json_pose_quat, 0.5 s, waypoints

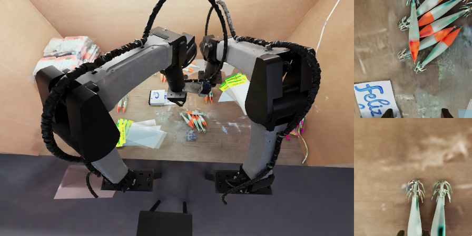R 426 -116 48, 11 -1 -99, -1 -100 1, 16. L 303 10 128, -4 -16 -99, -99 13 2, 42. Camera 29 6 568, 40 4 -91, 2 -100 -4
{"right": {"position": [0.426, -0.116, 0.048], "rotation": [0.006, 0.998, -0.007, 0.056], "gripper": 0.016}, "left": {"position": [0.303, 0.010, 0.128], "rotation": [0.065, 0.658, -0.748, 0.047], "gripper": 0.042}}

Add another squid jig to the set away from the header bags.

{"right": {"position": [0.383, -0.171, 0.132], "rotation": [-0.005, 0.984, 0.170, 0.044], "gripper": 0.036}, "left": {"position": [0.296, -0.030, 0.118], "rotation": [0.064, 0.662, -0.745, 0.047], "gripper": 0.043}}
